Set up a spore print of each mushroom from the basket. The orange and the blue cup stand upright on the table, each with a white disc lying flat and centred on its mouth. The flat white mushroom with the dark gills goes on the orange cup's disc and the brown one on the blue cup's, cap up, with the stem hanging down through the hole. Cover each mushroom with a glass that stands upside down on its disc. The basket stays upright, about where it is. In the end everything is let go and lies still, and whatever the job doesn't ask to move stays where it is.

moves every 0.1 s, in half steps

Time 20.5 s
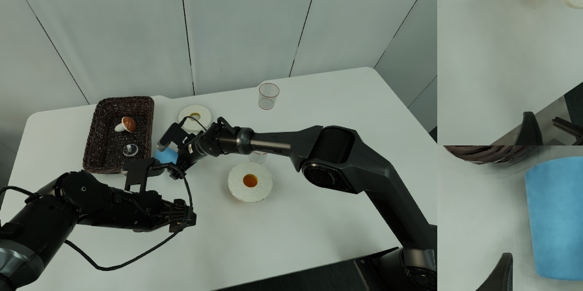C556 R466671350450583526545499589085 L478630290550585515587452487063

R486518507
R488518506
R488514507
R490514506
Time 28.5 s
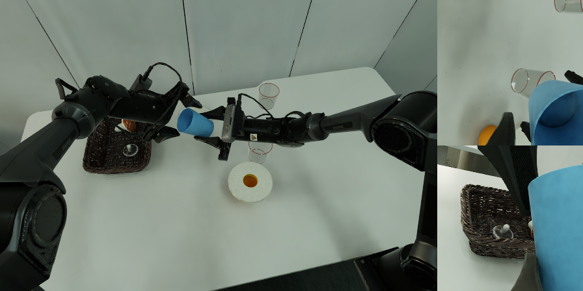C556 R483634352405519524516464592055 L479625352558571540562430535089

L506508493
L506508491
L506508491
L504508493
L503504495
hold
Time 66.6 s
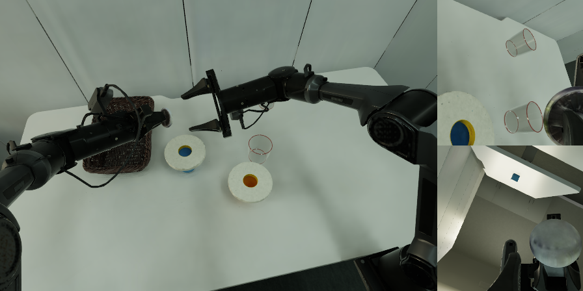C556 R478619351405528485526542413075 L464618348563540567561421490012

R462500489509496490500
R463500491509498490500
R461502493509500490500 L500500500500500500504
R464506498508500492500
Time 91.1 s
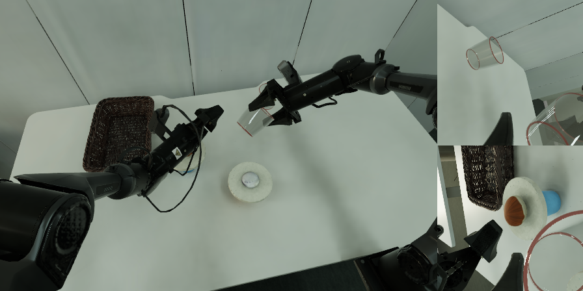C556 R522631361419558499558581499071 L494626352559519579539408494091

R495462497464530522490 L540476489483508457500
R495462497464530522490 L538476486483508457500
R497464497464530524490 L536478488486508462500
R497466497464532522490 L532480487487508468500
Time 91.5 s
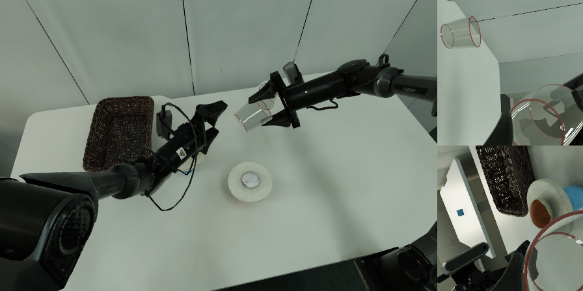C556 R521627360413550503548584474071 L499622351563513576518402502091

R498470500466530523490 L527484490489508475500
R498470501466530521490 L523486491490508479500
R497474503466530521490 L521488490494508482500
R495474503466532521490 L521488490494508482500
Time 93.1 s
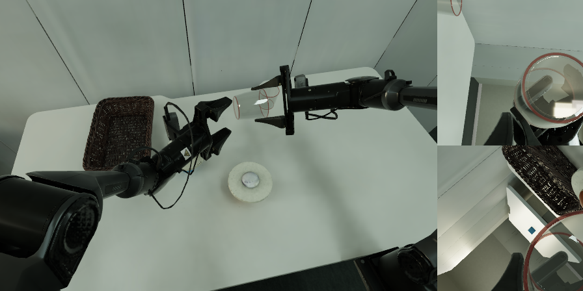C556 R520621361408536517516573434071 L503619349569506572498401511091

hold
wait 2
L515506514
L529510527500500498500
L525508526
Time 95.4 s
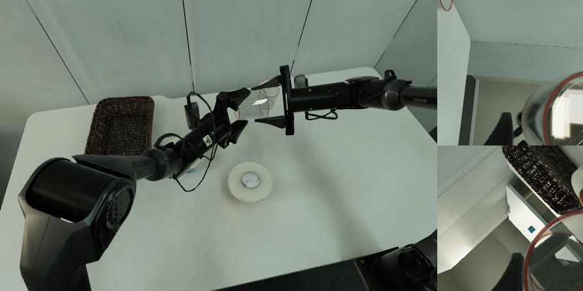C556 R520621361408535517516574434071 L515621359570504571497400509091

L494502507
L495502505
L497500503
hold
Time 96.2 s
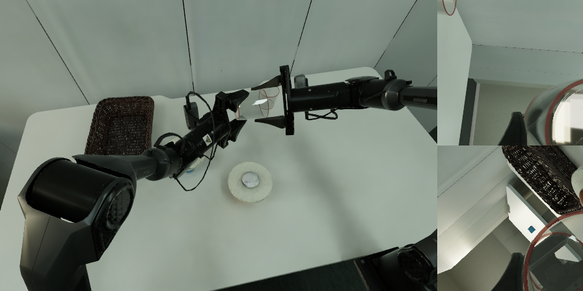C556 R520621361408535517516574434071 L514621360569505572497401510072

L500500500500500500473
L500500500500500500484
L500500500500500500484
L500500500500500500484
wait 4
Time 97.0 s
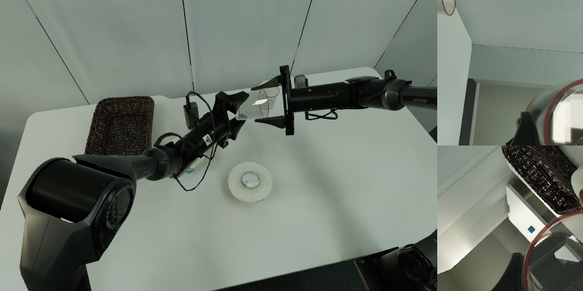C556 R520621361408535517516574434071 L514621360569505572497401510066

R500500500500500500529
R500500500500500500529
R500500500500500500520
hold
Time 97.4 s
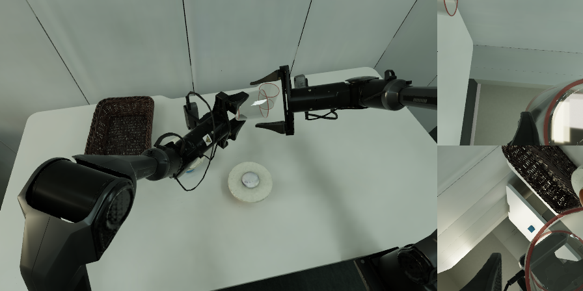C556 R520621361408535517516574434098 L514621360569506572497401511066

hold
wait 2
R527494500500500498500
R551488500503500497500
R566496507511496486500
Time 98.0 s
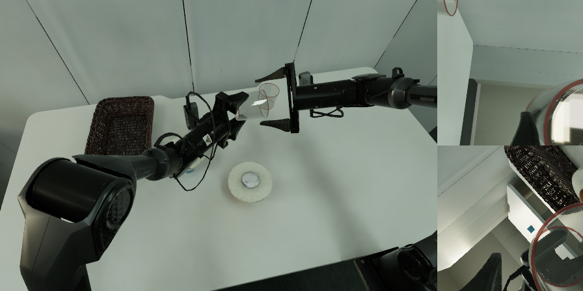C556 R524619362408536517517575436098 L514621360569506572497401511066

R568512516518490475500
R551530528524486469500 L493500486501502504490
R535538537529484466500 L486502472500502510490
R521546542529484464500 L504508464500506527490
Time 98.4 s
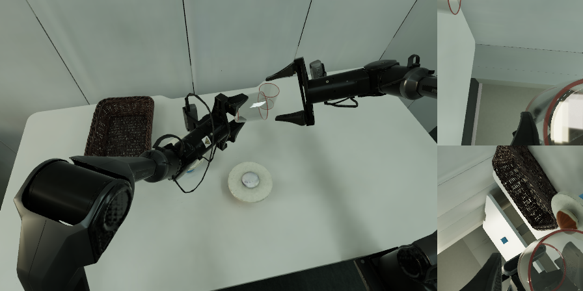C556 R531621366413547516533580450098 L513622358569508572499401512066

R518554547529484462500 L525510463501508541490
R518556554529486462500 L544516469500510551490
R520556556531488462500 L553520473498510553490
R516554553531488462500 L548518480500508553490
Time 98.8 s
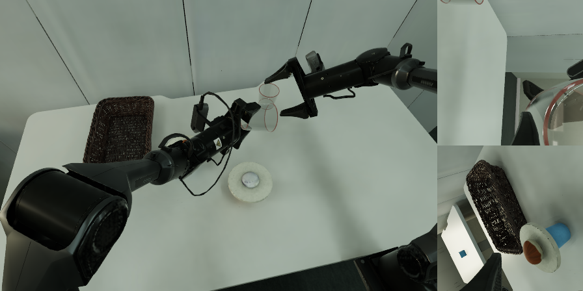C556 R535627374422560518552578467098 L520625353569526568523404513066

R516554553533486463500 L541514481502506554490
R516552555533486463500 L534514479502506554490
R517552557533486463500 L528516476500506553490
R517552559534488461500 L520516474500506553490
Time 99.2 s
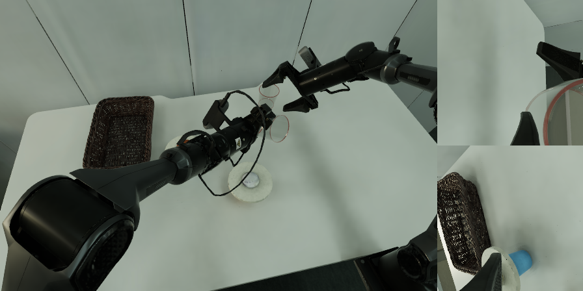C556 R537634381432570522569571486098 L526628350562544565548413513066

R517550559534488461500 L515514473499506555490
R517550557535486463500 L507514471501504556490
R517548557535486463500 L499512469502504554490
R517546559535486463500 L491512467500502553490
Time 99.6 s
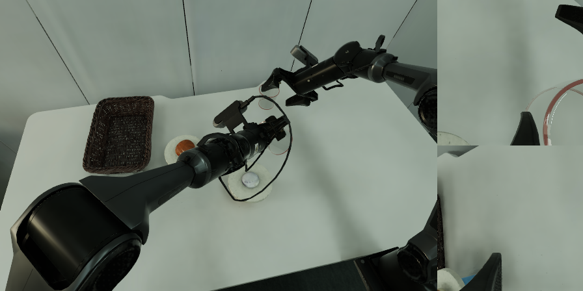C556 R540641389444578530582557504098 L529632345549561563571431512066

R515546559535486463500 L487512466500502553490
R515544559535486463500 L482510463498500553490
R515544559535486463500 L478508462496500552490
R515542561537486464500 L472506461498502553490
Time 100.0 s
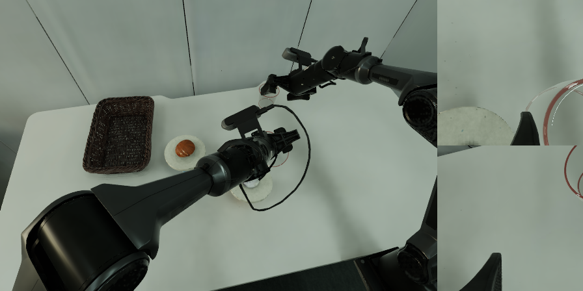C556 R542647397457581539590538520098 L528634338531573560587453512066

R515540561537486464500 L468506460498502553490
R510526543526490475500 L474504471498500536490
R507522539523492479500 L471500475500500535490
R505520538523492481500 L471500477500500537490
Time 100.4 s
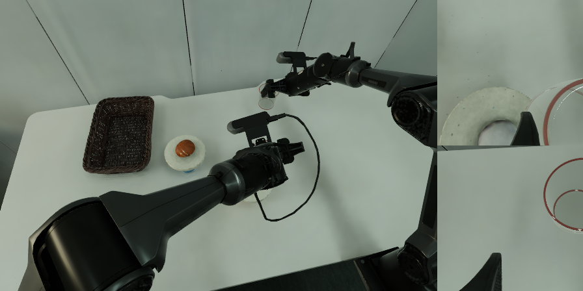C556 R544652403465581547593522530098 L525635332517579558595471512066

R501516531520494484500 L474498481501500531490
R501516529518492484500 L473498483499500529490
R501514529518494486500 L473500485499500529490
R500512527515494487500 L476500488500500525490
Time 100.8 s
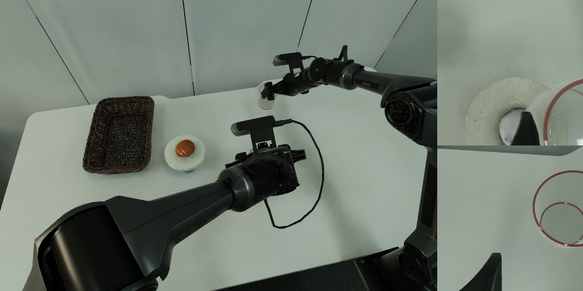C556 R545655406470580551593511536098 L523635329508582557598483512066

R500510525514496491500 L478500489501500523490
R499510522514496493500 L478500491501500521490
R497510522514498493500 L477500493501500521490
R497510520514496491500 L477498493501500521490
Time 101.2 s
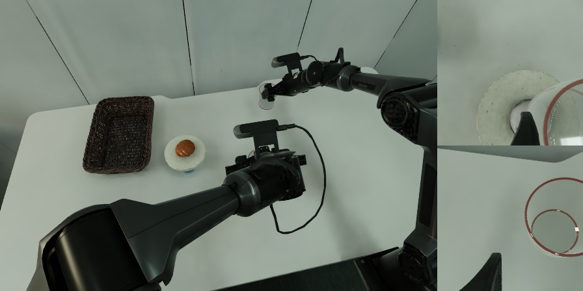C556 R546656408473579554592505539098 L522635327502583556599489511066

R497510520512496491500 L477498493501500521490
R497508520512496493500 L477498493501500521490
R496506518509498496500 L481496495502500517490
R495504513508500500500 L484496500503500513490
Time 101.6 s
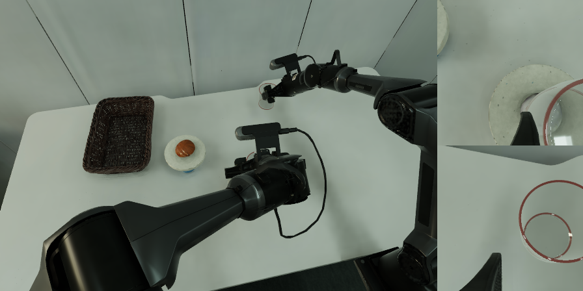C556 R547657410475579556591500541098 L521635325498583556599495511066

R493500511508502502500 L487496503504500511490
R494500509506502501500 L486496505502500509490
R494502507 L486496505502500509490
R493504504 L486498505502500509490
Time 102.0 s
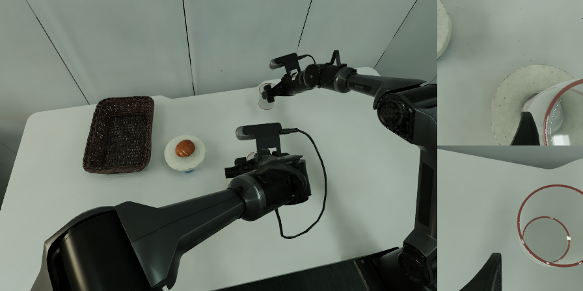C556 R546657411475578558591499541098 L520635325497583556599497511066

R495504505 L488498506503498507490
R495502503 L491498504
L496498501
hold
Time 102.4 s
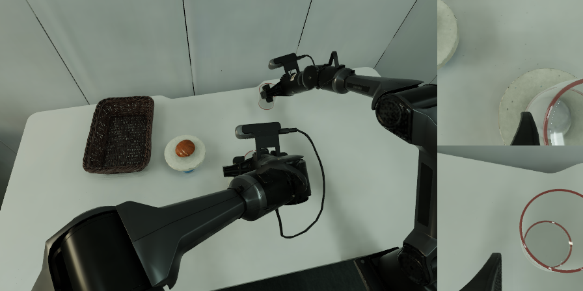C556 R546657411475577559591499540098 L519635325494582557599499511066

hold
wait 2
R495518511 L498514510
R490534524 L495526519498500500490
R491528522 L495526519
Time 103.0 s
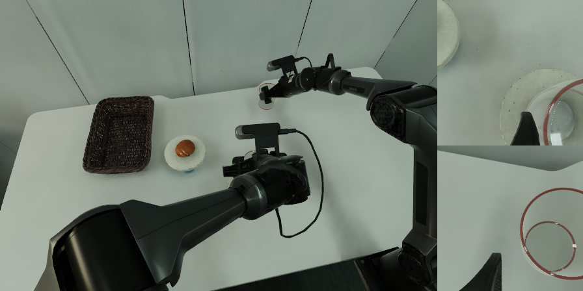C556 R545661413475577558591499540098 L519636326493582556599501511066

R491524522 L499530514
R491516522 L500530508
R491508521 L503526505
R492510517 L500528502
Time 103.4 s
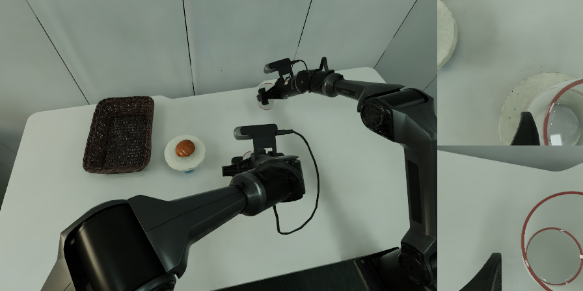C556 R544665416475577558592499540098 L519640328493582557599500511066

R494510517 L498528501
R494508515 L498524501
R495508511 L498522500
R496506509 L496522499
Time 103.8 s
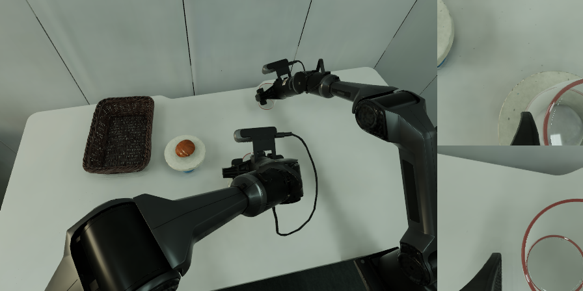C556 R543667418475577559592499540098 L519642328493582557599500511066

R496506509 L496522499
R496506509 L496524499
R496508507 L496524499
R496508507 L496524499
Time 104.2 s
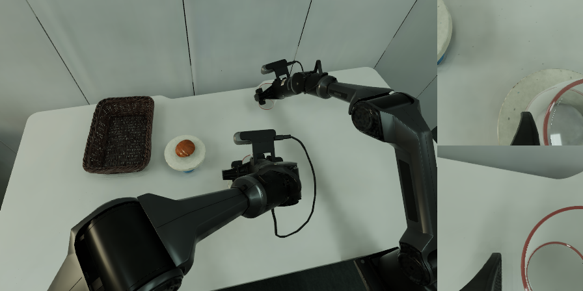C556 R542669420475576559592499540098 L519644328494582557599500511066

R497506503 L496518499
L496514499
L496512499
L496510499
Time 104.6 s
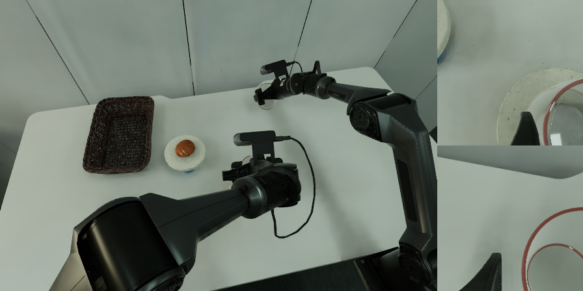C556 R542670420475576559592499540098 L519645328494582557599500511066

L496510499
L496508499
L498506500
hold
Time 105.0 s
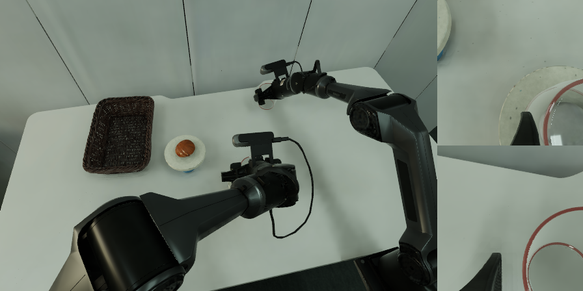C556 R542670420475577559592499540098 L518646328494582556599500511066

hold
hold
R500498500500500500460 L500500500498500500527
R500498500500500500460 L500500500498500500527
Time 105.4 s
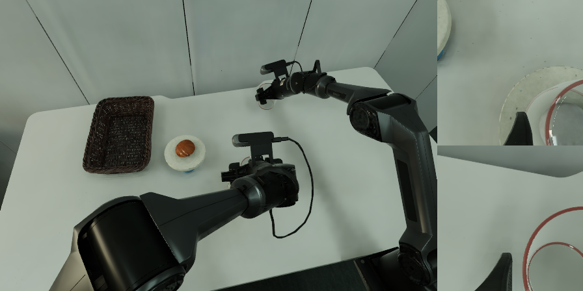C556 R542670420475577558592499540078 L518646328494582556599500512081

R500498500500500500472 L500500500500500500519
R500500500500500500487
R500498500502500500487
R500498500502500500487
hold
R500480500500500502490 L500476498
R499462498499502504490 L500452500
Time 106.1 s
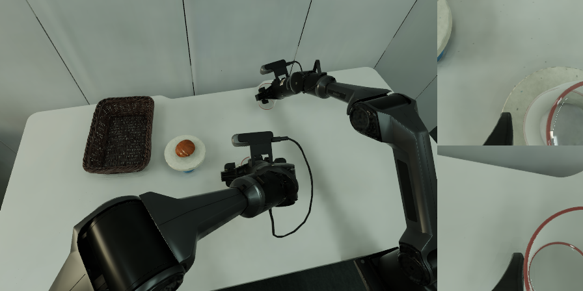C556 R542669420475577558591499540071 L518646328494583556599500511091

R498436489495508513490 L499430504499498496500
R497416485491516522490 L496414507498496489500
R491416475484522531490 L488418518497490479500
R489424469479524538490 L481426526497486469500
